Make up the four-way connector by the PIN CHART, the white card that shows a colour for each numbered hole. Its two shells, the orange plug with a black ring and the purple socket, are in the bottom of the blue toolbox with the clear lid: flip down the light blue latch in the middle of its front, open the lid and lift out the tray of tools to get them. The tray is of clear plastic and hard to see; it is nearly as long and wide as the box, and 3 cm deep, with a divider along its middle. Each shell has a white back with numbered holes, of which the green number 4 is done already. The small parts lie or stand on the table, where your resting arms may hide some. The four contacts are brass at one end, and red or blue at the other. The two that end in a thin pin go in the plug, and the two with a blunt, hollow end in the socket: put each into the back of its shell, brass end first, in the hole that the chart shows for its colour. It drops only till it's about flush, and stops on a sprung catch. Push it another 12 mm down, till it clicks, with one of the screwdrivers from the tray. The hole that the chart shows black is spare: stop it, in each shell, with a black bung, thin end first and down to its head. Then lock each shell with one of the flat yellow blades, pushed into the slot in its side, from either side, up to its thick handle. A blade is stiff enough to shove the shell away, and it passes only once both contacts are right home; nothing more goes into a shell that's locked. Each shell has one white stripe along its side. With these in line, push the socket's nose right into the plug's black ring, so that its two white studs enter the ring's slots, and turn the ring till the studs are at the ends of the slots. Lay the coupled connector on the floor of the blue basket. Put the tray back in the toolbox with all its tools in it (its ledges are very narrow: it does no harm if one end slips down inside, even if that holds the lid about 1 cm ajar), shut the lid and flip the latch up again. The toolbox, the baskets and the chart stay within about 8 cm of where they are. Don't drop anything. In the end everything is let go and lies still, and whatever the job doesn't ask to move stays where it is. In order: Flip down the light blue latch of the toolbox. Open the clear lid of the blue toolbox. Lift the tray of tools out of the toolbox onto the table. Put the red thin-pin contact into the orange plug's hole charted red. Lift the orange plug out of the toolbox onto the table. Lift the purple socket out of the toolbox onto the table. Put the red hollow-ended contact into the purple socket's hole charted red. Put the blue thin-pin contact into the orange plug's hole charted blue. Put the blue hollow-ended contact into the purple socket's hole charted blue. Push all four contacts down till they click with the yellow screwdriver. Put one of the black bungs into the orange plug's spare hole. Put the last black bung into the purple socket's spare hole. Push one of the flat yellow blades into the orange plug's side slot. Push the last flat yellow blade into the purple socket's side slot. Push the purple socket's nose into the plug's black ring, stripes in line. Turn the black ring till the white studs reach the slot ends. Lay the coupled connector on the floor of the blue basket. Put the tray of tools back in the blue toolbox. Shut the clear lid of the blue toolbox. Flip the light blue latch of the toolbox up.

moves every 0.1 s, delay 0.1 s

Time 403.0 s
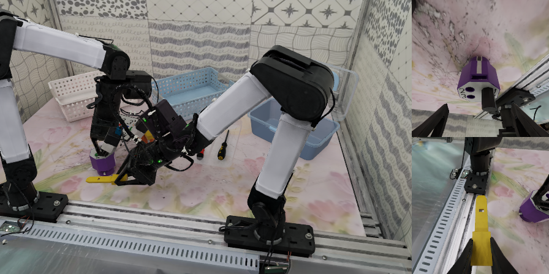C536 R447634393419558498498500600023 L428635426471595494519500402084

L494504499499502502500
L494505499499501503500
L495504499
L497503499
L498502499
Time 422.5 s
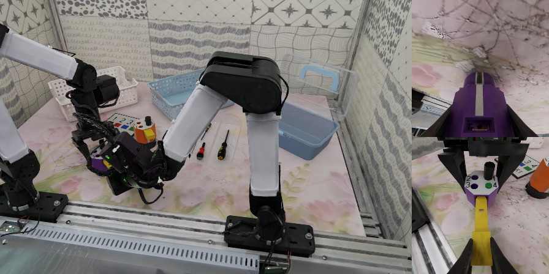C536 R442642407446556563577503563023 L426647426516596475578503563064

R488500514 L504502503
R487500515 L504502503
R487500515 L505502503
R488500513 L505502503
R490501511 L504502503
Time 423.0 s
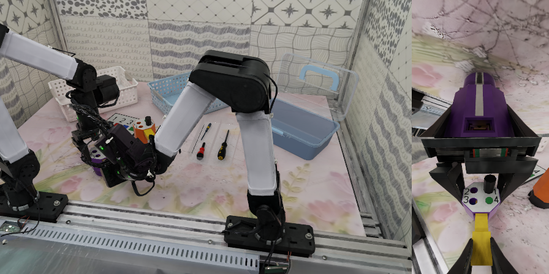C536 R437642413446555563577503563023 L426647426516596475578503563064

R493500507 L504502503
R494500506 L504502503
R494500506 L505502503
R493500507 L504502503
R493500508 L504502503
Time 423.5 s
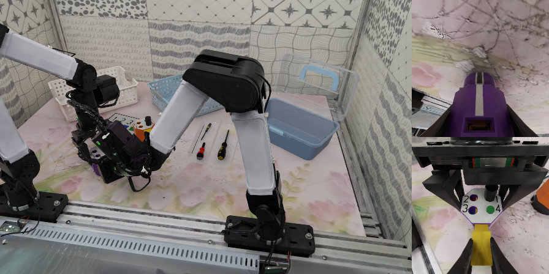C536 R434642416446556563577503564023 L426647426516596475578503563064

R494500508 L504502503
R495500506 L505502503
R497500503 L505502503
R497500503 L504502503
R497500503 L504502503
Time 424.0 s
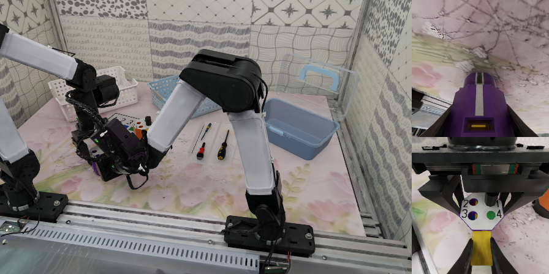C536 R433642417446556563577503564023 L426647426516596475578503563064

R497500503 L504502504
R497500503 L504502503
R497500503 L504502503
R497500503 L504502503
R497500503 L504502503
R498500502 L504502503
R499500500 L504502503
R499500500500500502516 L504502503
R499500500500500501516 L504502503
R499501500500500501512 L504502503
R500502500 L504502503
R500502500 L504502503
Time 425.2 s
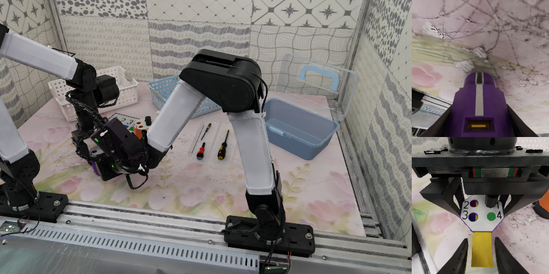C536 R433642418445555563577503564038 L426647426516596475578503563064

L504502503
L504502503
L504502503
L504495503
L504489503
L504482503
L504476503
L499473507502496498490
R501501499 L494473509503494498490
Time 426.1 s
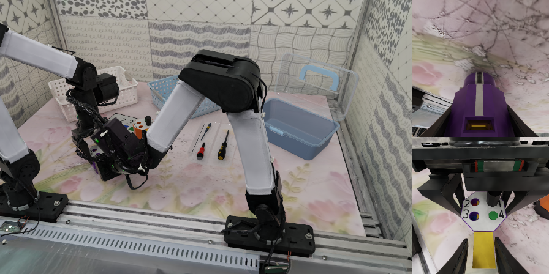C536 R433642418445555563577504564038 L426646426516596475578503563064

L489474508503492498490
L487475508503491498490
R501501500 L485476508503491498490
R501501499 L484476508503490498490
L477475507503487498490
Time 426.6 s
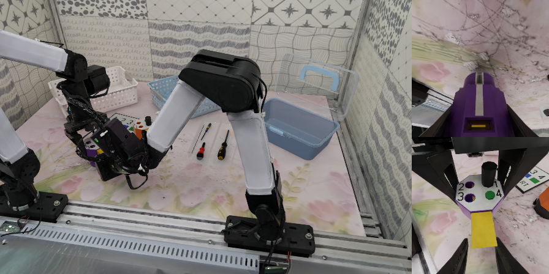C536 R433642418445555563577504564038 L421641429519596479570502571064

L471473507503484498490
L464476504502481499490
L460480500501479499490
R507495494 L460486494499479500490
R512488488 L460492489497479500490
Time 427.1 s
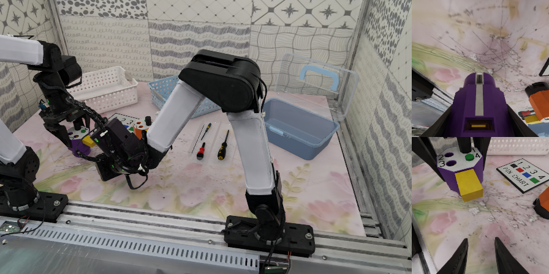C536 R433642418445555563577503564038 L406635434525596488545499589064

R515480492499501499500 L475494488497487500490
R512469497498503499500 L489494490498494499490
R507468516496505497500 L500493493
R503473531494506494500 L502493494
R500478538493506493500 L502493494
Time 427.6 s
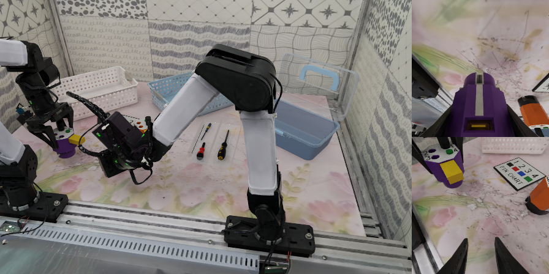C536 R436636419449559562579502562038 L399636432526596489534502594064

R502483539491505491540 L502492495
R502492535489503488540 L502493496
R503498534488502486530 L502495497
R505502522490500488509 L502497500
R507501521490500488505 L501498502
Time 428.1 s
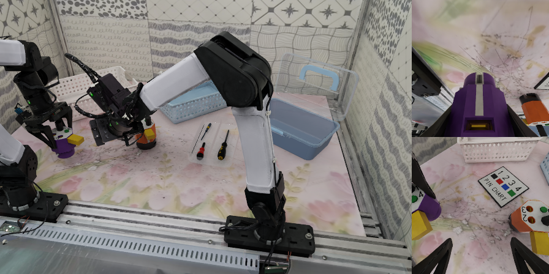C536 R435628436458567561584503554083 L399635430527596488534502594064

R506499524489500488500 L501498503
R503493532489500489500 L500498503
R508493537488501488500 L500498503
R514496535486501487500 L500498503
R514501523487500488500 L500499503
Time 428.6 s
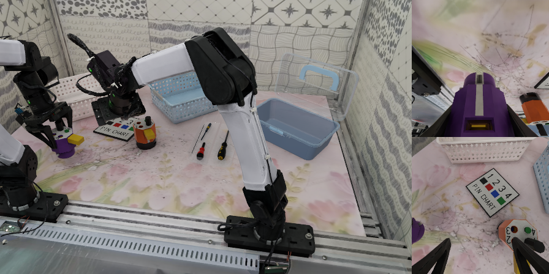C536 R435624453469578555587500550086 L400634430527596488534502594064

R519506517485500488500
R523510515484500487500
R525510513483500488500
R529512510482500489500
R526511499485499490500
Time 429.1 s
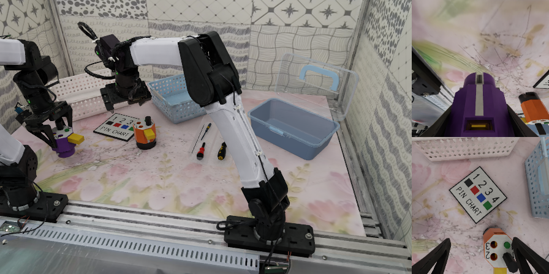C536 R441626465479588543588498547086 L400634431527596489534501594064

R522511492486499492500
R519511488487499493500
R516510488487499494500
R511507491490499495500
R511507492492499496500
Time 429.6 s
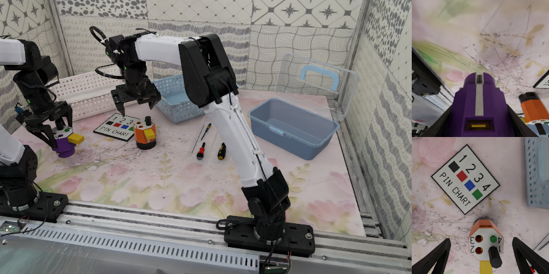C536 R447629464486593532589498546086 L400634431527596489534501594064

R510506491493499496500
R509506489493499497500
R509508489492500496500
R509509489492500496500
R510510490492501496500
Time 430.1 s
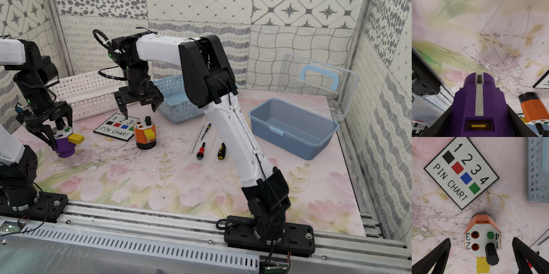C536 R449632462489596527589498546086 L400634431527596489534501594064

R507506492493500497500
R506502494495500498500
R505500495496500499500
R504499496497500499500
R504499496
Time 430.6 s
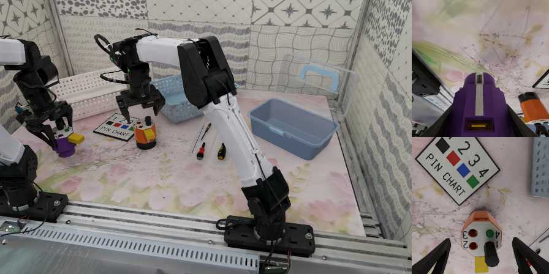C536 R450633461490597523589498546086 L400634431527596489534501594064

R504499496
R503499497
R502499498
hold
hold
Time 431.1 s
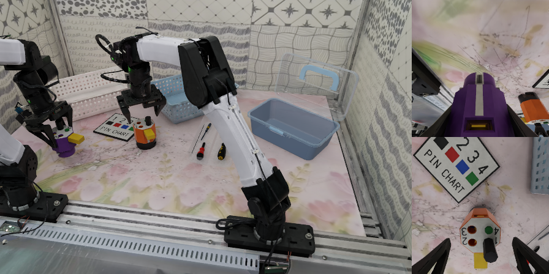C536 R451633460491597521589498546086 L400634431527596489534501594064

hold
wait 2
R498506502
R497512503
R497518503
R497522503
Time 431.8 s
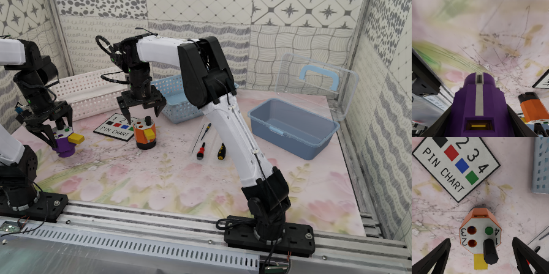C536 R451635461491597521589498546086 L400634431527596489534501594064

R499521501
R499520501
R499517501
R499516501
R500515500
